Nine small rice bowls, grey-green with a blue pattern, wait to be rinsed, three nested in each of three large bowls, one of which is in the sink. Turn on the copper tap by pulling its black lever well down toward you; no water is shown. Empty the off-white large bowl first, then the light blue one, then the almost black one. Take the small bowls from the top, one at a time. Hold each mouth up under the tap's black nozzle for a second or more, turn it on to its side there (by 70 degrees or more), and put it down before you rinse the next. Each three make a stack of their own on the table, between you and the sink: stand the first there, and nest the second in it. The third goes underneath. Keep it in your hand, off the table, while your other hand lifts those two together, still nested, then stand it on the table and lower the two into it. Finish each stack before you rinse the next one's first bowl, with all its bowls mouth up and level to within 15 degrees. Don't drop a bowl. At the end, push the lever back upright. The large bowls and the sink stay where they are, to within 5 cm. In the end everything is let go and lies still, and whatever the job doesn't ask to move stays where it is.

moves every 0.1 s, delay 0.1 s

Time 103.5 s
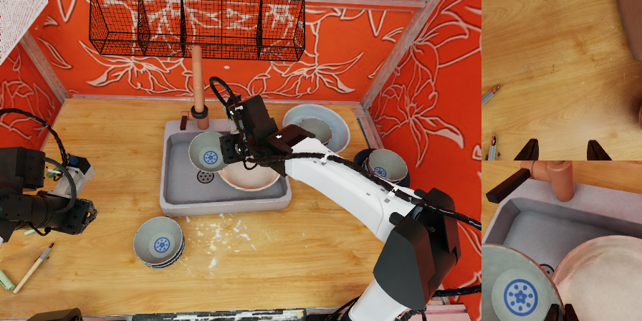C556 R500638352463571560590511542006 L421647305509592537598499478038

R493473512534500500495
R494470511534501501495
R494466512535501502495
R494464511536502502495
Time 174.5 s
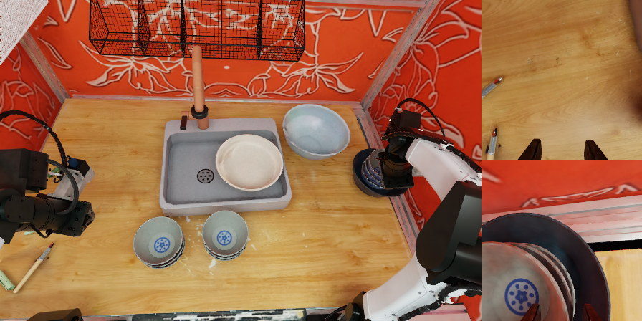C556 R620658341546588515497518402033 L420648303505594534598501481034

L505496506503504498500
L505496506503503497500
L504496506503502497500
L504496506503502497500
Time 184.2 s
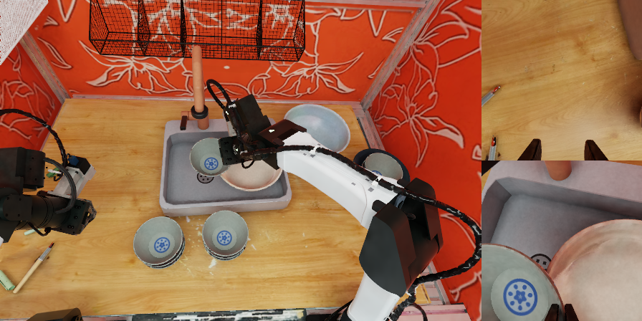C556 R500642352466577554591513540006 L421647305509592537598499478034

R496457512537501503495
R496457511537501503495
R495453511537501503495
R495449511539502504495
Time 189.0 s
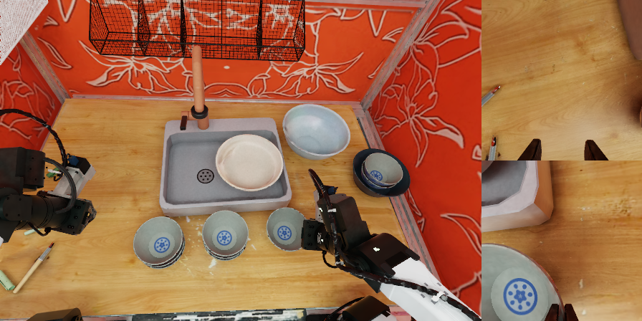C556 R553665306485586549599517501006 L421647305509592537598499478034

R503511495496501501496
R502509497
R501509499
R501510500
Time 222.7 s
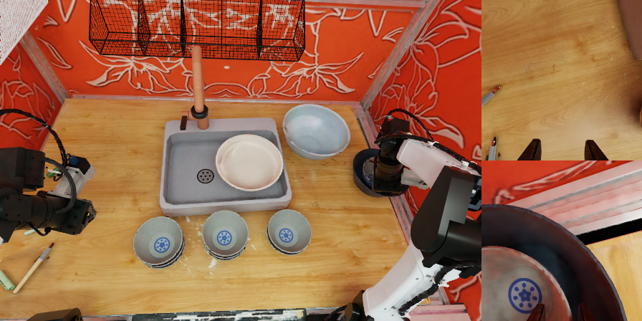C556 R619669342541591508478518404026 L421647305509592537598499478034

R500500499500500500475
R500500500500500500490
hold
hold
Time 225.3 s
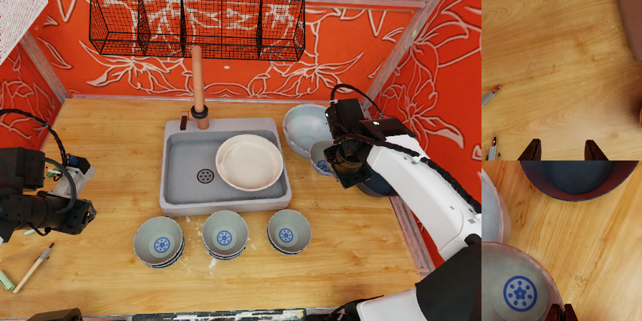C556 R572642336527591531545516412005 L421647305509592537598499478034

R453484515508475504496
R453483519509474505496
R452483521509473505496
R450482523509473505496
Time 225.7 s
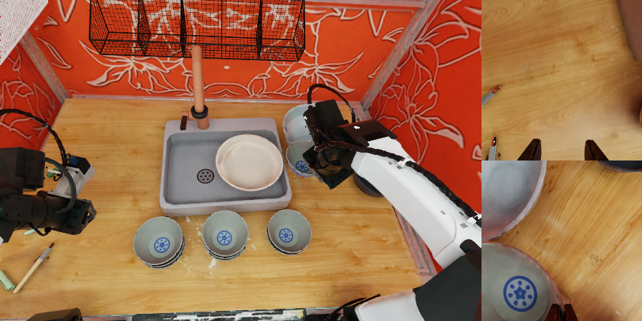C556 R559642337518591537565517426005 L421647305509592537598499478034

R448482526508472505496
R447481528508471505496
R447480529509471506496
R446478528509470506496
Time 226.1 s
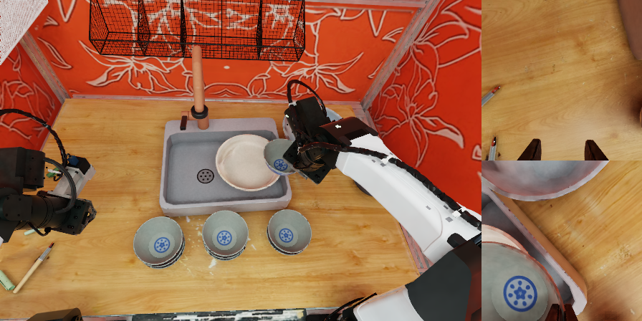C556 R545642341507591540582517446005 L421647305509592537598499478034

R445477527509470507496
R444476528509469507496
R445476527509469507496
R444475527509469507496
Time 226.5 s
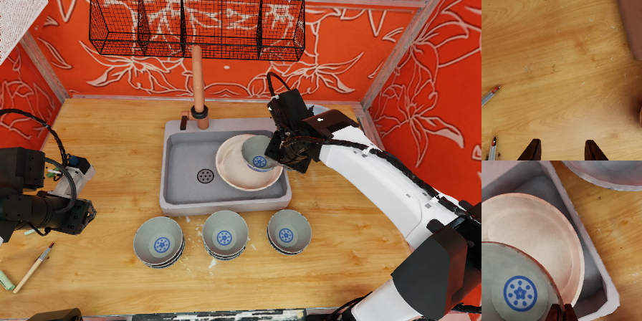C556 R532641346495591541594519471005 L421647305509592537598499478034

R444475526509469507496
R443474525509468508496
R444475523508469508496
R457477517507476508496
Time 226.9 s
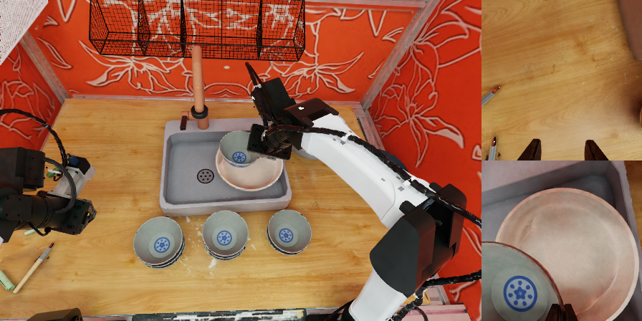C556 R518639352482590540598521498005 L421647305509592537598499478034

R461478513506478507496
R464480510506480507496
R464479511506480507496
R467481509505483507496
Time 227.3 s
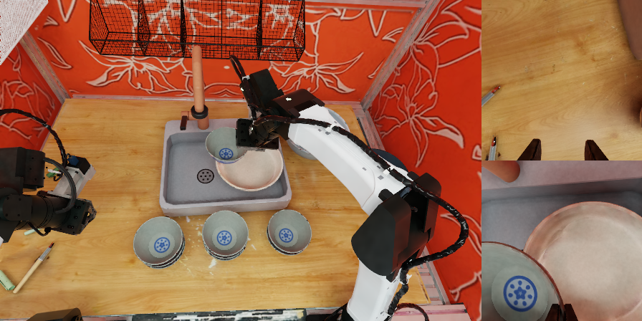C556 R510639355474589537597521515005 L421647305509592537598499478034

R472484506505486507496
R476486505504489507496
R478487505504490507496
R478487506505491507496
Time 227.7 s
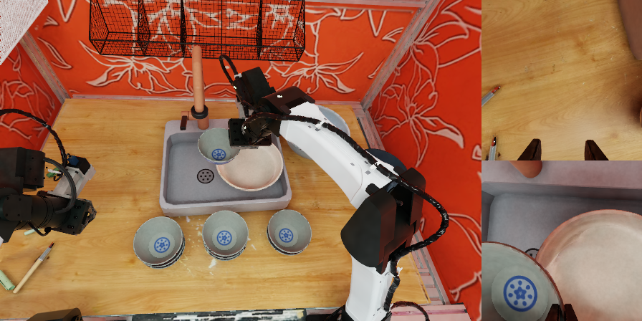C556 R506640356472590534595521524005 L421647305509592537598499478034

R479487506505491508496
R478485507505492508496
R478485508506492509496
R479484508506493509496
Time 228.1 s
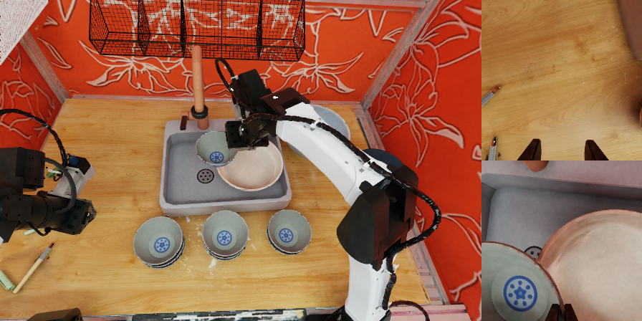C556 R504642356471590532594521528005 L421647305509592537598499478034

R480482508506494509496
R482480507506495509496
R483480507506496509496
R483480507506496509496
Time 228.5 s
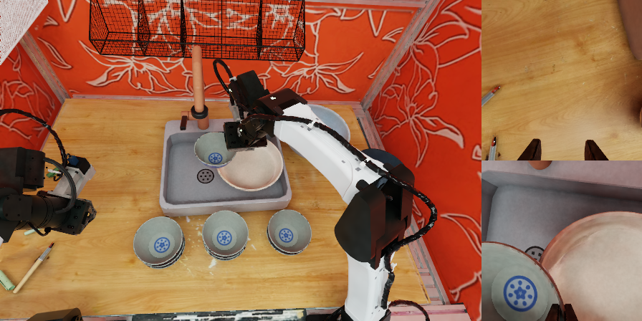C556 R503643356470590532593521529005 L421647305509592537598499478034

R483480507506496509496
R485481507505497508496
R489483505504498506496
R494488504503499504496
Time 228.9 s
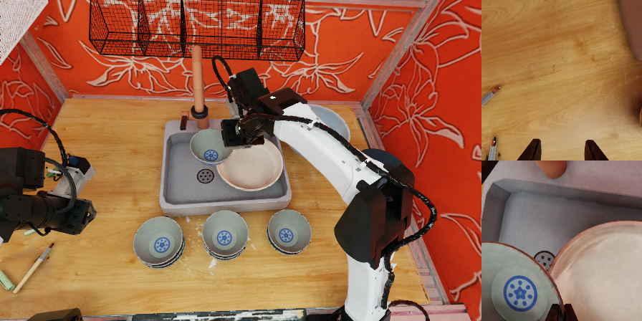C556 R499639357463587534591526532005 L421647305509592537598499478034

R498495501
hold
hold
R502500499
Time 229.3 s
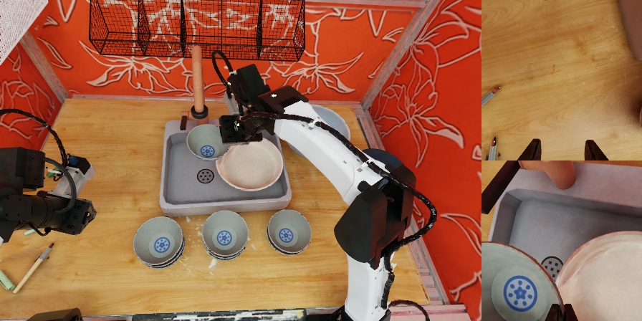C556 R498638357462586534590527533005 L421647305509592537598499478034

R502500499
hold
R502500499
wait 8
R501495499508500499496
R501491498516501498496
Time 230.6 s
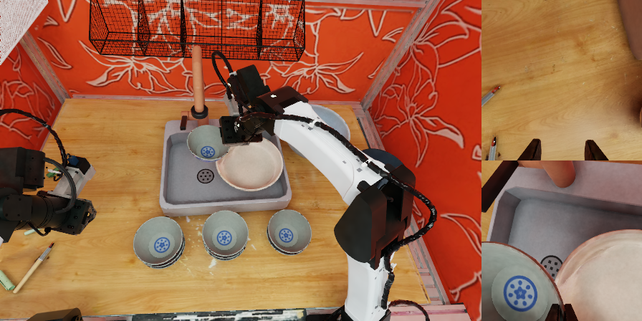C556 R499639357462586534591526533005 L421647305509592537598499478034

R500486498523501498496
R496476504529500499496
R494471510533501500496
R495471514534502500496
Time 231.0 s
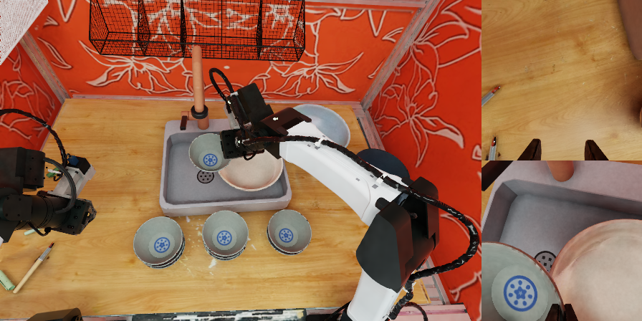C556 R500639351464580548591517539005 L421647305509592537598499478034

R496473514534502500496
R496473514534502501496
R496471514534503501496
R496468513535503502496
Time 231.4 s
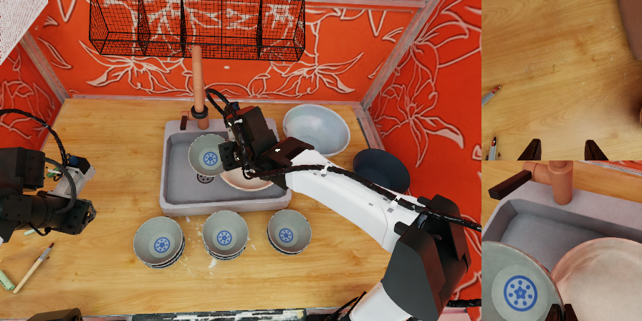C556 R500639350465566566590504543005 L421647305509592537598499478034

R495465513535503502496
R496464511536504503496
R497462511536504503496
R498462509536504503496
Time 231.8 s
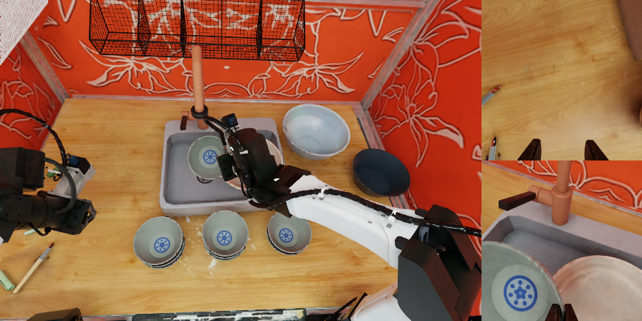C556 R499638349465548581589490545005 L421647305509592537598499478034

R498460508536504504496
R499458507537504505496
R499459506537504505496 L514498499499498499500
R499463504537504505496 L528497498499496498500
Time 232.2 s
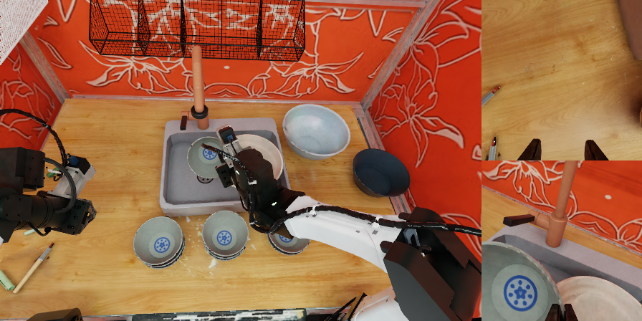C556 R499633349464523590588477541005 L421647305509592537598499479034

R499471503535504504496 L539495498499494497500
R500476500534504503496 L540493497499491496500
R501475499534503504496 L537491498499487496500
R502472496534503505496 L536489500499486496500
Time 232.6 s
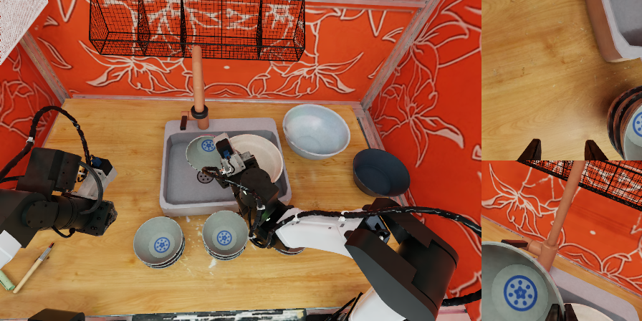C556 R498632349464499593587465533005 L436647304513593535597495478034

R503472496527503506496 L536489501499485496500
R504474496519502507496 L535491500498485497500
R504477496513502507496 L535492499498485497500
R503484497509501506496 L535491499498485497500
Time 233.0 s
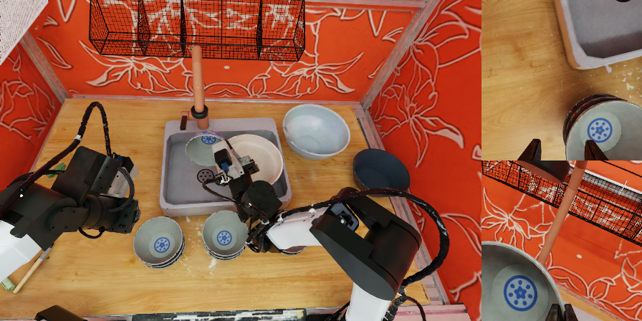C556 R498627349466481592589461525005 L450644304514593534598490486034

R512495497498502506496 L535491498498486497500
R522502497488504507496 L535491498498486498500
R531505496480506508496 L535492497498486498500
R537500498477507510496 L535493497498486498500
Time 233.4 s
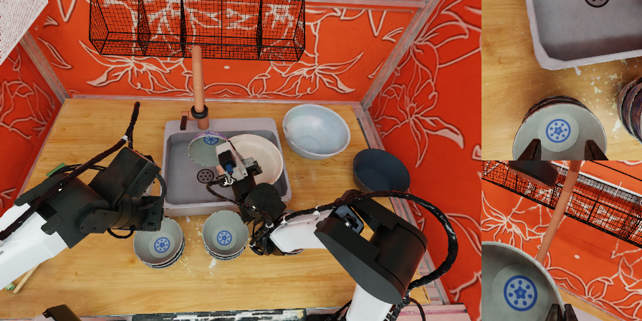C556 R502628346467487593589464527005 L464642303515593533599486494034

R538502499475508511496 L535493496499486498500
R540515501472508509496 L535493495499487498500
R540527500469508506496 L535492494499487498500
R540532498467508505496 L534493494499487499500
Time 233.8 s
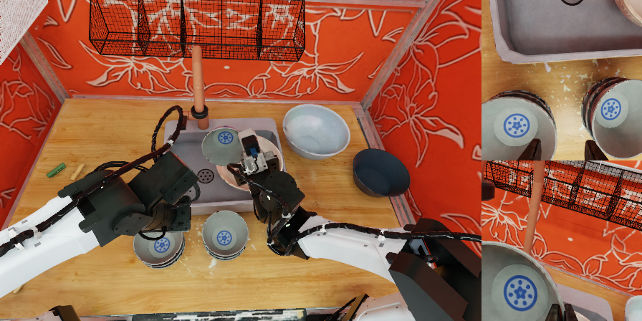C556 R513623346473503596594479527005 L477640301516593532598482502034

R539532496467507505496 L534494494499487499500
R538526495468507506496 L534496494499488499500
R537519495470507507496 L534498493498488499500
R536514494471506508496 L534500493498488500500
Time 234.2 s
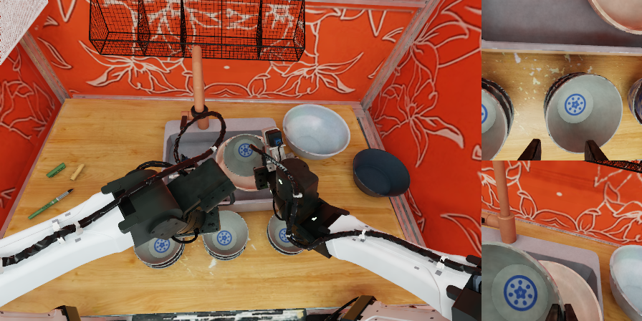C556 R526631345480532593596488525005 L491639299517593532597478511034

R537513492471506508496 L534503493499489500500
R537513491471506508496 L534506492499489500500
R536514489471506508496 L532509492499489500500
R536514487471506508496 L533510493499489500500
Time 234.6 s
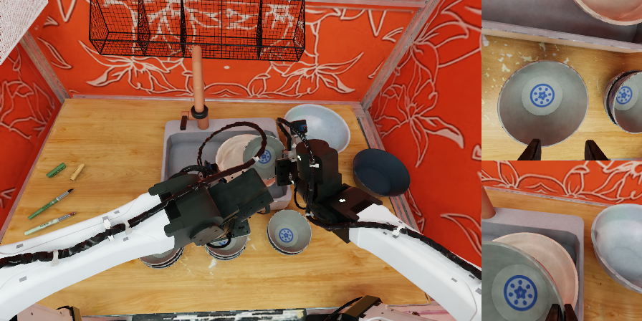C556 R539634345485554583598499519005 L504640297518593531595476519034

R537515486471505509496 L533513494499489500500
R537516485471505509496 L533516494500489499500
R532520487472504508496 L529518494500490500500
R525524489474503507496 L526516495500491499500
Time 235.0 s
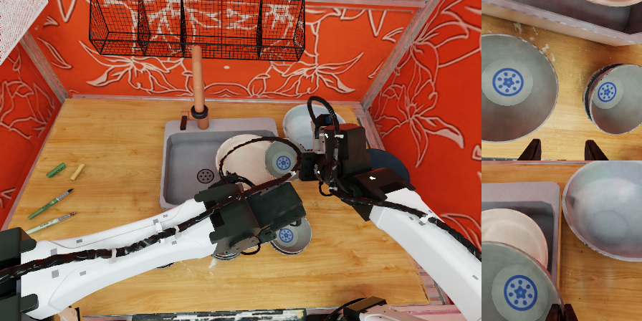C556 R553636343487572569599508510005 L516645294517594529593475528034

R518526490477502506496 L524513497501492499500
R509519491483500504496 L515507500502494499500
R506514495487500504496 L513506500502495500500
R505511498489500503496 L511506500502496500500
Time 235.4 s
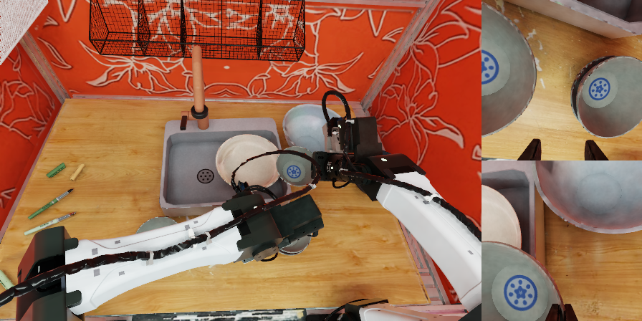C556 R558643341487582555599513505005 L522649293517594529591473533034

R507511501490500503496 L512507500502497500500
R507511501490501503496 L509508499502497501500
R506510500491500503496 L509507499502497501500
R505509499491500503496 L509505500502497501500
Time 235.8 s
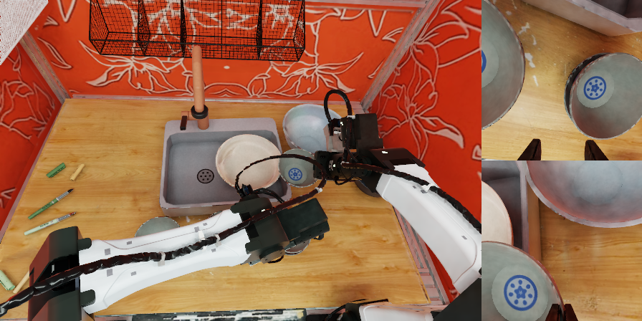C556 R560645342486586550599514503005 L525650293517594529589472535034

R505509499491500502496 L509506500502498501500
R505510499491500502496 L508506500502498501500
R503508499493500502496 L505505500502498502500
R502506498494500502496 L504504500502499502500
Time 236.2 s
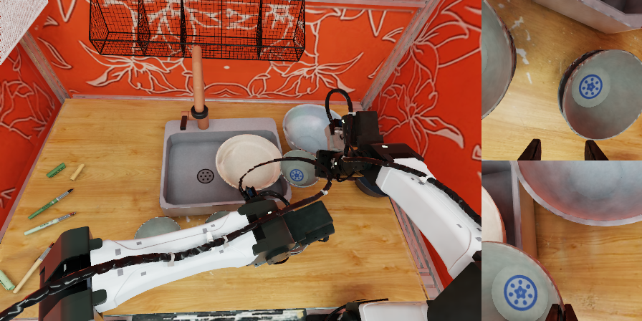C556 R562647343486588546599515502005 L527651293518594529589472537034

R500503497495500502496 L502502500503499502500
R500503498495500502496 L500503500503499502500
R500503498495500502496 L500503500502499502500
R500503498496500502496 L500503501502500502500
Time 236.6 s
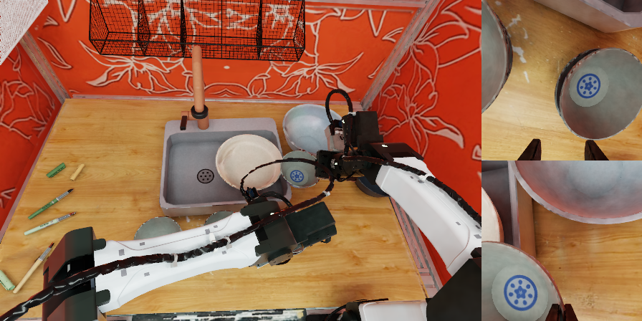C556 R562648343485588545599516502005 L528651293518594530588471537034

R500503498496500501496 L499503501502500502500
R500503497497500501496 L499502501
R500501498
hold
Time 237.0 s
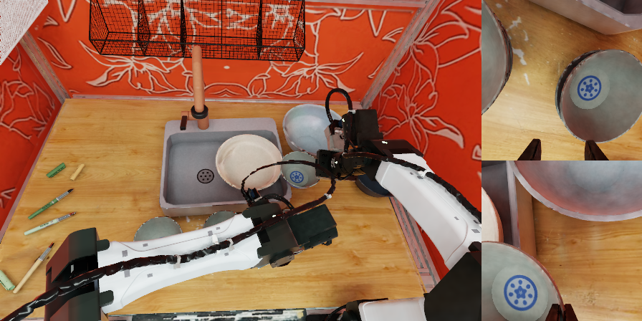C556 R562648342484589542599517501005 L528652293517593532589472537034

hold
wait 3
L500514504
L501526508
L501526508
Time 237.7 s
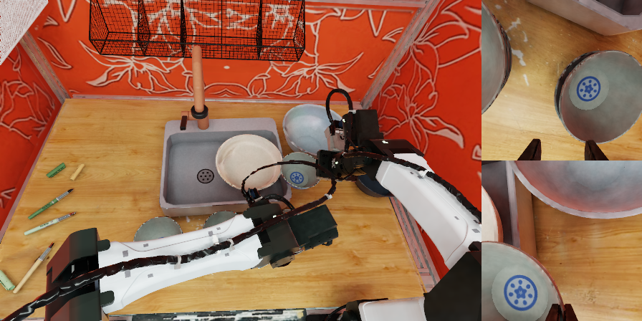C556 R562648342484589542599517501005 L528653293517593532588471537034

L501531509
L502528512
L502526513
L501521511
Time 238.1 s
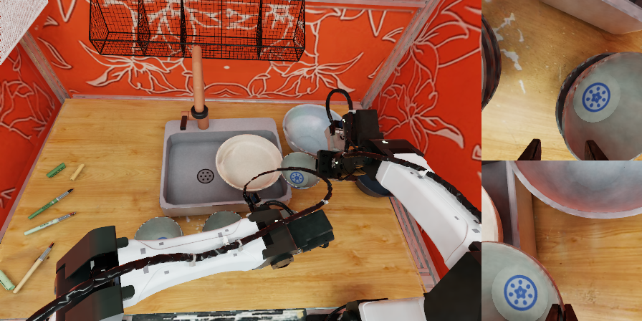C556 R562648342484589542599517501005 L529661295516593532589472537034

L501518509
L500516507
L499517507
L498517507
